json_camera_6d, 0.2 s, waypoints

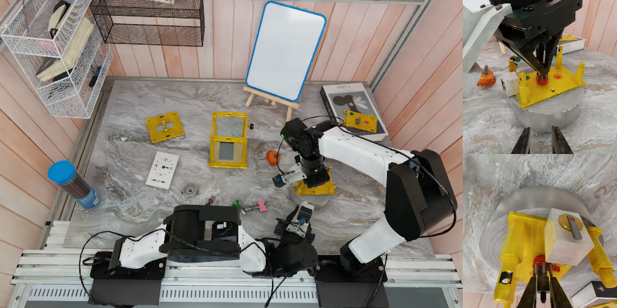R 248 77 852, 26 45 86, -27 -82 51, 10. L 204 165 810, 41 -67 62, 91 36 -21, 19. Camera 839, 2 -54 -84
{"right": {"position": [0.248, 0.077, 0.852], "rotation": [-0.928, 0.360, 0.096, -0.266, -0.820, 0.507], "gripper": 0.010}, "left": {"position": [0.204, 0.165, 0.810], "rotation": [0.082, -0.653, -0.753, 0.909, 0.358, -0.212], "gripper": 0.019}}

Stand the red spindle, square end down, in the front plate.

{"right": {"position": [0.248, 0.079, 0.856], "rotation": [-0.927, 0.365, 0.093, -0.272, -0.819, 0.505], "gripper": 0.000}, "left": {"position": [0.203, 0.164, 0.810], "rotation": [0.086, -0.654, -0.751, 0.909, 0.360, -0.210], "gripper": 0.020}}
